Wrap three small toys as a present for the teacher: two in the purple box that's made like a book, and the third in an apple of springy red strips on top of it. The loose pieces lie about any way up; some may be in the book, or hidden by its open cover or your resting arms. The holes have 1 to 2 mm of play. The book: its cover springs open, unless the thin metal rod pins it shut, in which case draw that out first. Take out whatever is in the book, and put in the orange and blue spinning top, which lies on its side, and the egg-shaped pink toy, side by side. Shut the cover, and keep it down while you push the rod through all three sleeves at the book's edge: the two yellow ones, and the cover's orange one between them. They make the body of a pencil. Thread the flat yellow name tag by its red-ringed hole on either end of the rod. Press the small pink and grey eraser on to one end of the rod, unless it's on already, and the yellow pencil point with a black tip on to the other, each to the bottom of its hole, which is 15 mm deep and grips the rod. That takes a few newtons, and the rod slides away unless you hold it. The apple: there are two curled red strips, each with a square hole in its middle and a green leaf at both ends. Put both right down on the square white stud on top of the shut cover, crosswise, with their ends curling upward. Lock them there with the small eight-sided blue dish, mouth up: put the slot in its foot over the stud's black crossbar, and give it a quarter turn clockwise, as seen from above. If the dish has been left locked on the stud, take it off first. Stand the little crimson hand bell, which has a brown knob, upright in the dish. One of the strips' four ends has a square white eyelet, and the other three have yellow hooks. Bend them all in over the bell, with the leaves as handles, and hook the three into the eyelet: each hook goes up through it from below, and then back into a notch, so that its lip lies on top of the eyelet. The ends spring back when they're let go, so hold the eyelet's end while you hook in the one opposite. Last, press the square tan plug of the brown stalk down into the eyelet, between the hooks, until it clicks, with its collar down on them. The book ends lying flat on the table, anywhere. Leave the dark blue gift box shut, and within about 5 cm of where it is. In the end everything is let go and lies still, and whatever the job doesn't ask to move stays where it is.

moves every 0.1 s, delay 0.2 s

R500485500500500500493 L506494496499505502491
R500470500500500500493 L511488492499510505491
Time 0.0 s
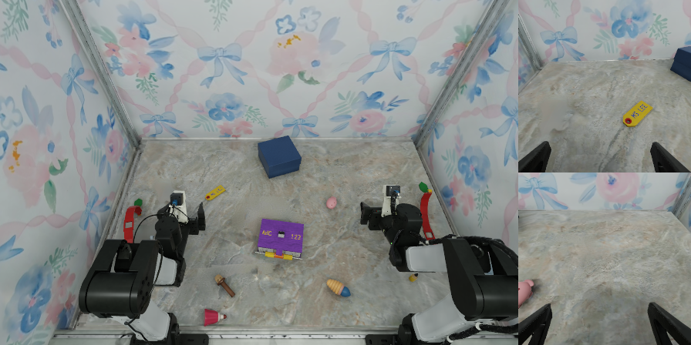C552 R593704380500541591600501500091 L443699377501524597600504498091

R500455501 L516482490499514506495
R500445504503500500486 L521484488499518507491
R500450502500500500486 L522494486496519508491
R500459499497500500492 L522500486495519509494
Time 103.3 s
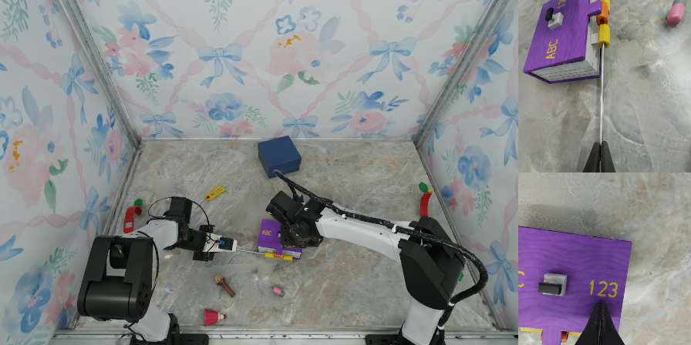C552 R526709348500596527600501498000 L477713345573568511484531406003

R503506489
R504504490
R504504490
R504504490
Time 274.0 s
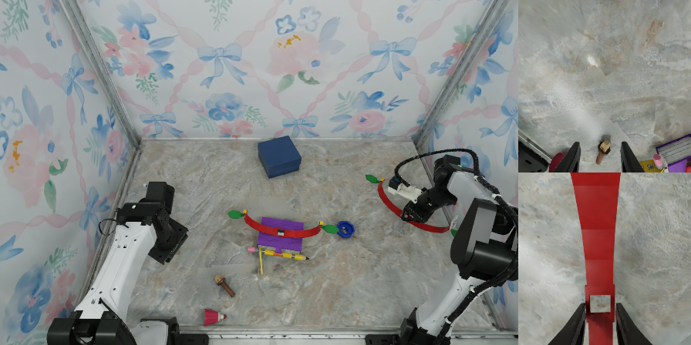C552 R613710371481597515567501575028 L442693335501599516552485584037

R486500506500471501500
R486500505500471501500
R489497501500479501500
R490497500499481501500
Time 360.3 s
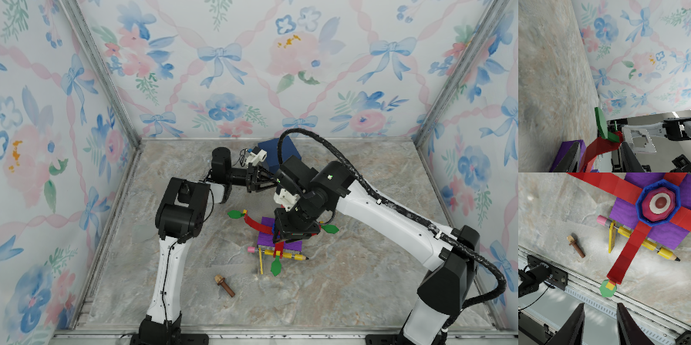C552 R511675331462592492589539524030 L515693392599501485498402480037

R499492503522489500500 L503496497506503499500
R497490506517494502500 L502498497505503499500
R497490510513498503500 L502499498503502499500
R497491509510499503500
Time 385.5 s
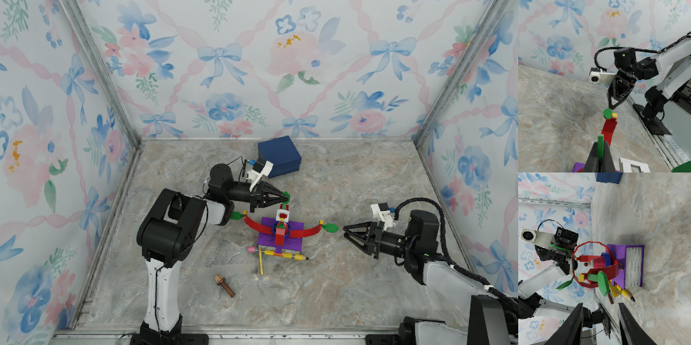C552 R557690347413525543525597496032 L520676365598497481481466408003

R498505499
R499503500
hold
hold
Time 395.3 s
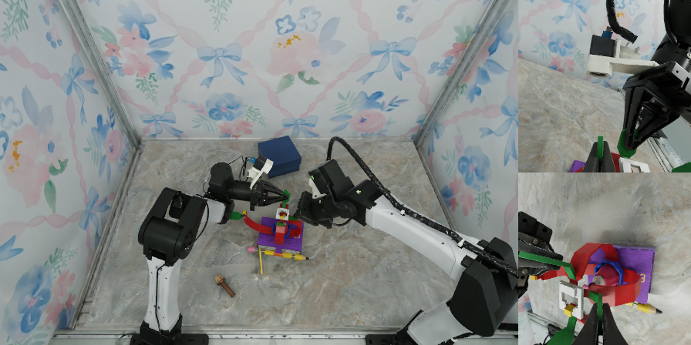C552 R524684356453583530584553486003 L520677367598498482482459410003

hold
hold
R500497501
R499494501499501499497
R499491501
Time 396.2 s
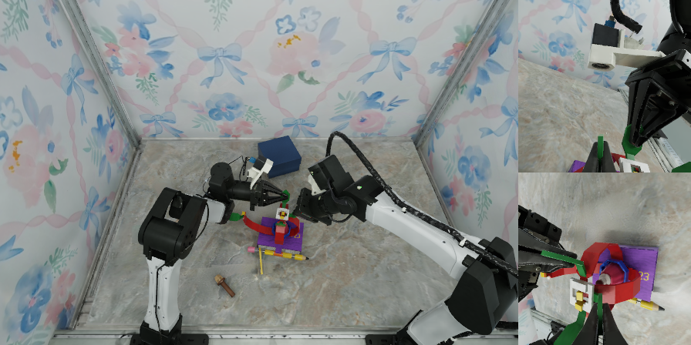C552 R523680356453584529585552487003 L520677367598497482482459410003

R501494499
R503495499500501495497
R506495498499501490497
R508495498499501487497
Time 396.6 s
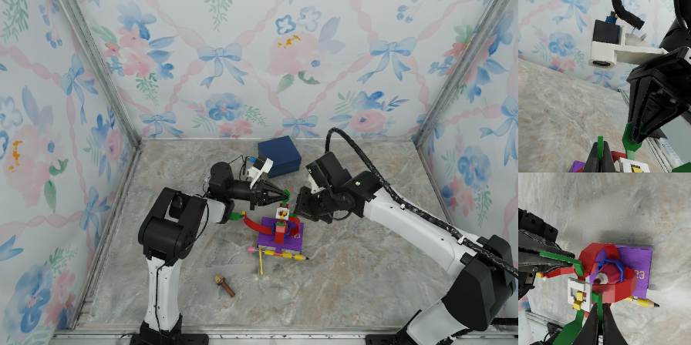C552 R524680356457586528586548486003 L520677367598497482482459410003

R507496497500501490497
R507497497500501494497
R506498498500501496497
R505498498500501497497
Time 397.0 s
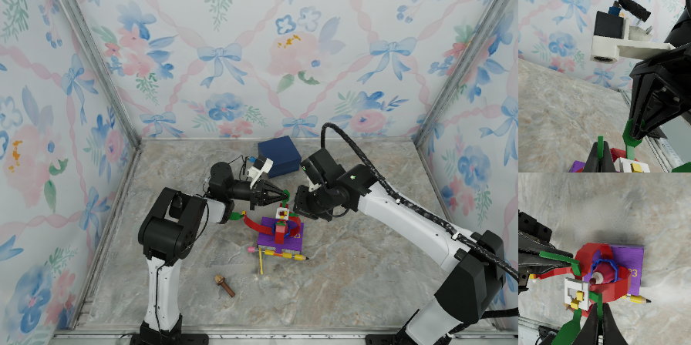C552 R525679356464589527590540486003 L520677367598497482482459410003

R504498498
R503498498
R503499498
R502499499
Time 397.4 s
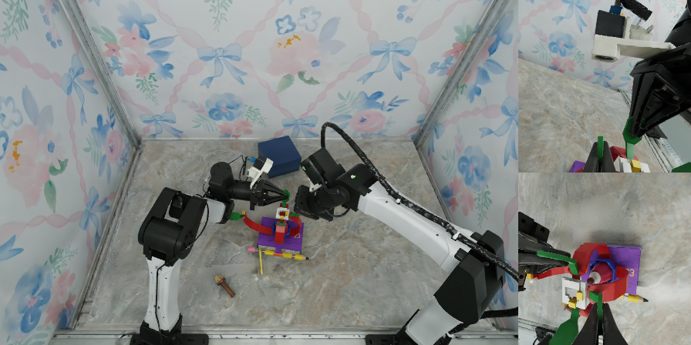C552 R526679356466590527591539485003 L520677367598497482482459410003

hold
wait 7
L500501500500500500521
L500501500500500500521
L500501500500500500516
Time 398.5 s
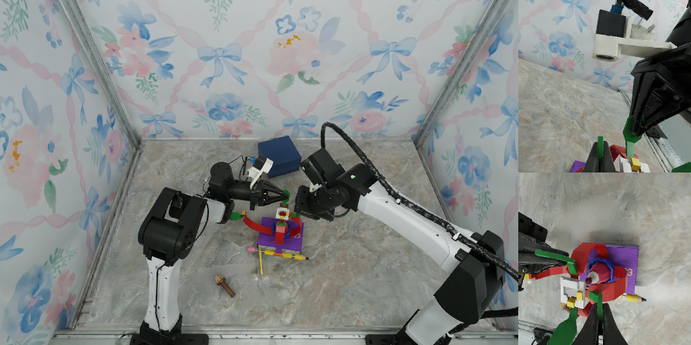C552 R526679356467590527591538485003 L520677367598498482482459410007

hold
hold
hold
hold
hold
L500498501
L500498501
L500498501
L500498501
L500498501
L500498501
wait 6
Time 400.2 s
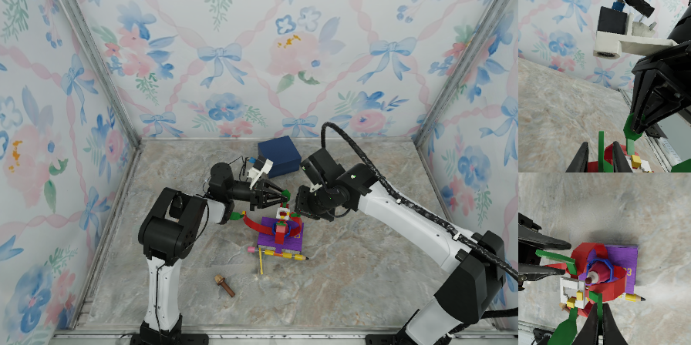C552 R526678355467590527591538485003 L520677367598498482482459410022

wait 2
L494500500
L488501501
L483502501
L481503500
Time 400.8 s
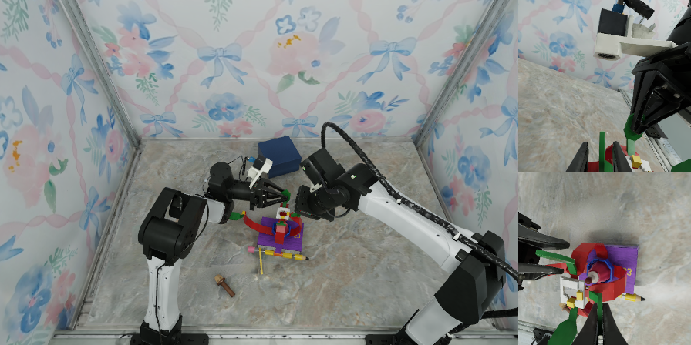C552 R526678355467590527591538485003 L518677368598497482483460410022

L479498501495500501500
L478492502492499502500
L476483505486495503500
L474474508482492504500
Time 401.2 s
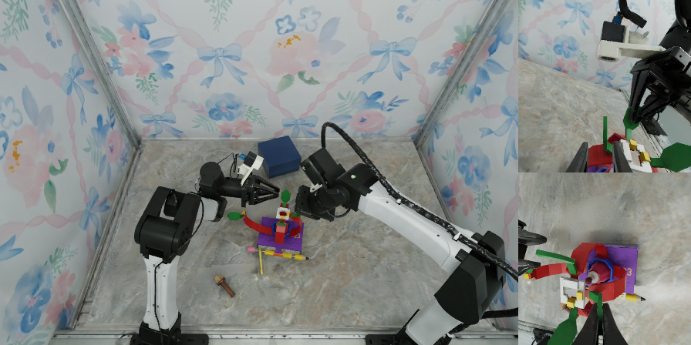C552 R526678355467590527591538485003 L512676371599497484484459410022

L472471508479490504500
L470476508477488504500
L470490508474487504505
L470501507472486504505
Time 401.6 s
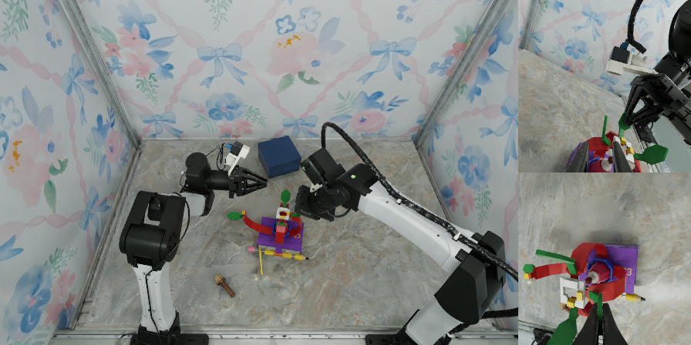C552 R526678355467590527591538485003 L502667375600499494494446416022

L470507502471486504500
L470509498472487504500
L470510493473487503500
L470513490473487503500
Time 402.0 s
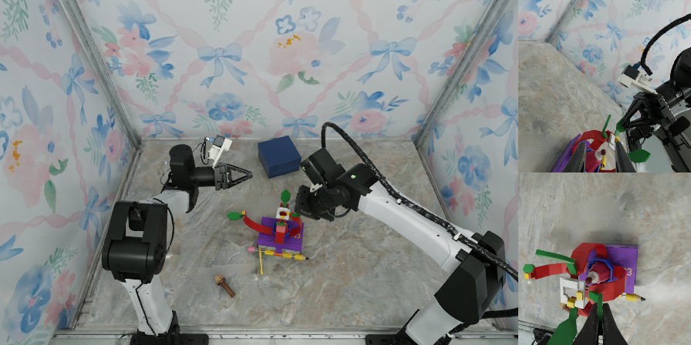C552 R526678355467590527591538485003 L492666379600503509508427432027

L471517485473487503505
L471518483473488503505
L473521478473488502500
L474524474473489502500
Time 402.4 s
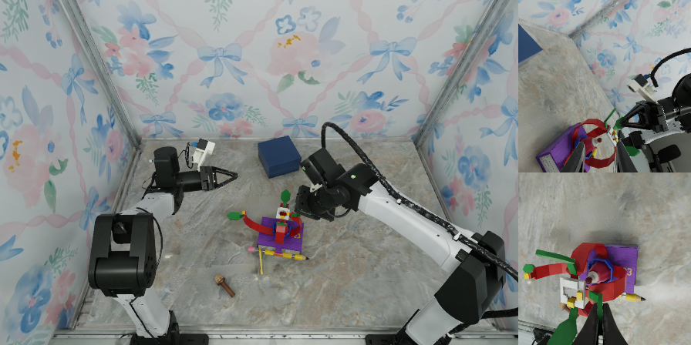C552 R526678355467590527591538485003 L481669378597509522519413454031

L476528469473489501500
L477529467473490501500
L489533464478493500500
L500533465483496500500
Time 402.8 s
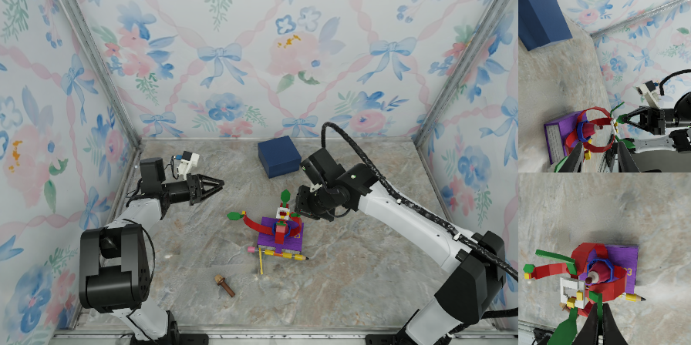C552 R526678355467590527591538485003 L471675373593517532525405479031

L508531468488498500500
L507518478492499500500
L508511485
L509507488
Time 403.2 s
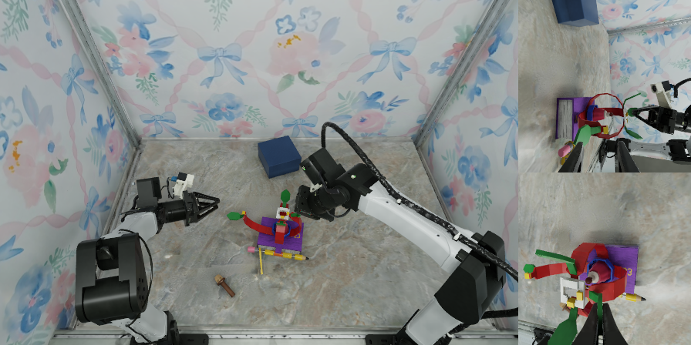C552 R526678355467590527591538485003 L470685365591523534526403497031

L511509486
L511508486
L510506488
L509504489
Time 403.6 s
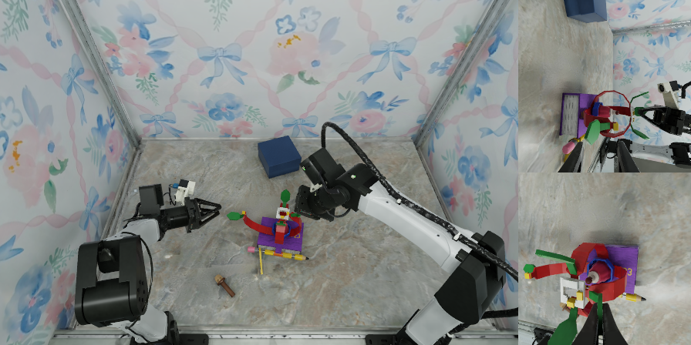C552 R526678355467590527591538485003 L471689363591524534526403498031

L510504489
L510504489
L509503489
L507501491
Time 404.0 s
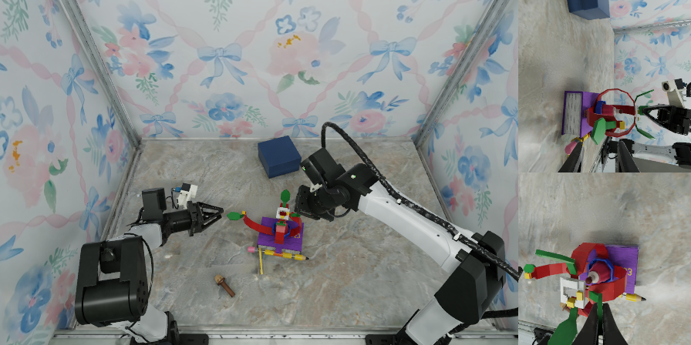C552 R526678355467590527591538485003 L473691362591524535526404498031

L506500491
L506499492
L506500491
L506500491
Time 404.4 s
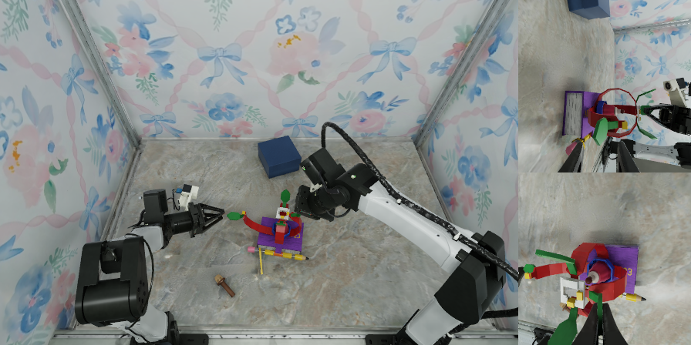C552 R526678355467590527591538485003 L473691362591524535526404497031

L506500490
L505500492
L503499495
L501500498
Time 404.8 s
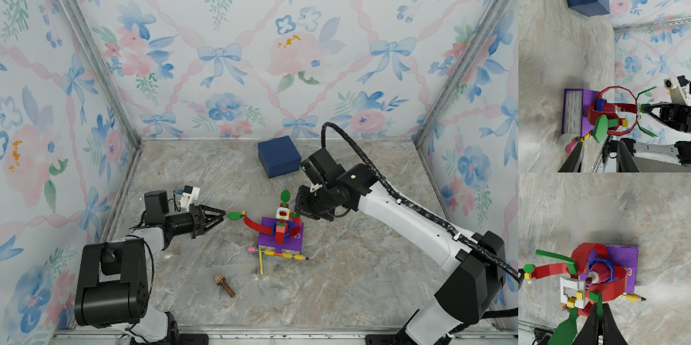C552 R526678355467590527591538485003 L474691360591524534526404497031

hold
hold
L507502500500500498500
L513504501499500496500
L516504503499500496500
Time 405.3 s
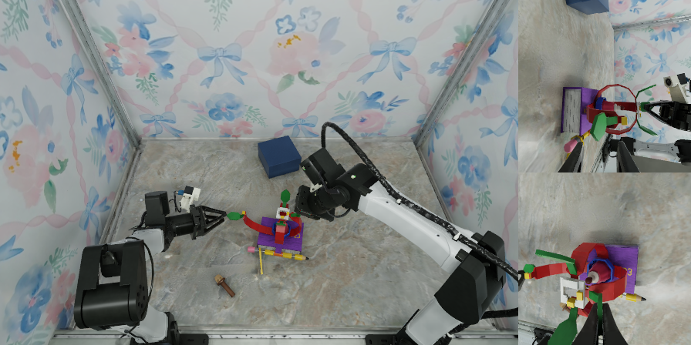C552 R526678355467590527591538485003 L475691360591523534526404496031

L509502508500499497500
L506502510500498498500
L505503509500497498500
L507505507499498498500
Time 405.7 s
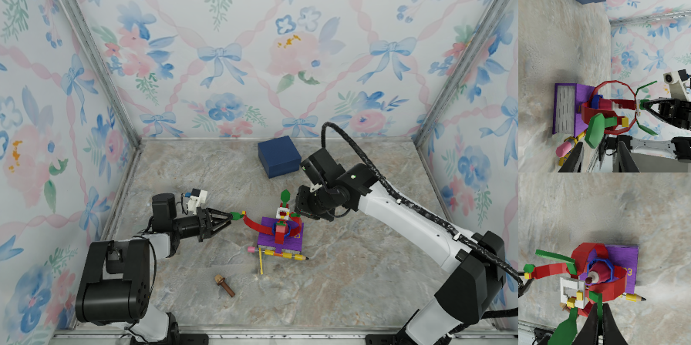C552 R526678355467590527591538485003 L479692359593520532522403497031

L507506507499497498500
L506505509500497498500
L506504508500497498500
L503503508
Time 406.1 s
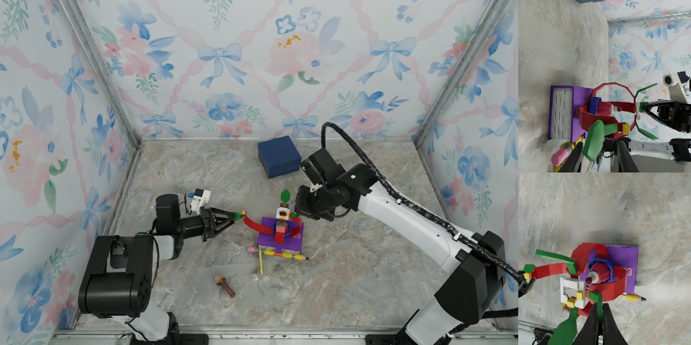C552 R526678355467590527591538485003 L482693359593518532520402498031

L501502507
L499502507
L499504505
L499505504
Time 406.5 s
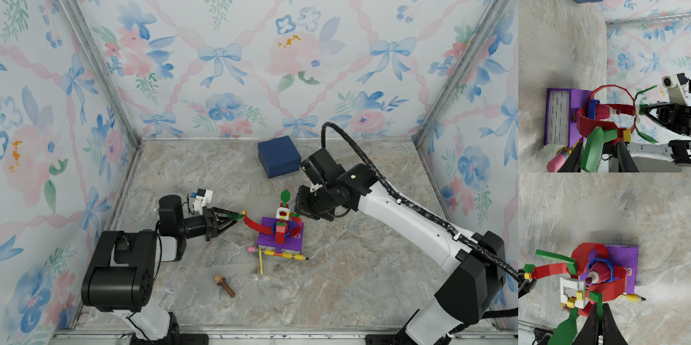C552 R526678355467590527591538485003 L483693360593516533518402497031

L499505504
L499504503
L499502502
hold
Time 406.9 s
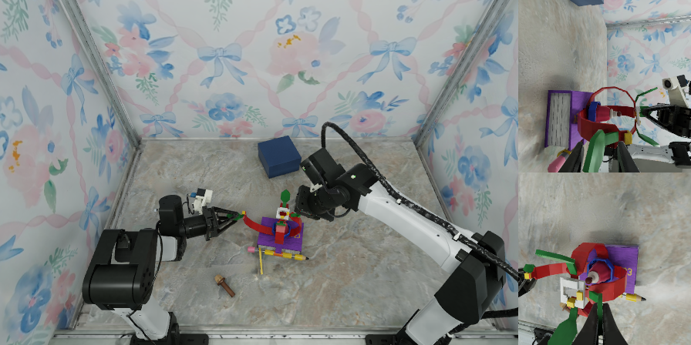C552 R526678355467590527591538485003 L483694361593517534519402498031

hold
hold
L500500500500500500468
L500500500500500500468
